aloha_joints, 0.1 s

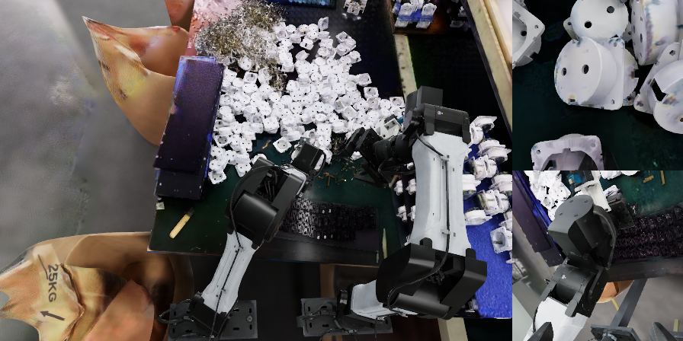R joints -17 91 89 -84 -31 21, 302 -159 318, 22 48 -85, -53 -67 -51, 72. L joints -34 131 71 -1 -8 -15, 415 -86 21, 47 -14 -87, -29 -96 0, 10. Camera -19 59 982, 43 -2 -90, -4 -100 0
[-0.588, 2.293, 1.234, -0.017, -0.139, -0.264, 0.11, -0.292, 1.584, 1.555, -1.458, -0.543, 0.360, 0.76]

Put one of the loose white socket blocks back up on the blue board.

[-0.588, 2.281, 1.227, -0.026, -0.140, -0.264, 0.05, -0.292, 1.584, 1.555, -1.458, -0.543, 0.360, 0.73]
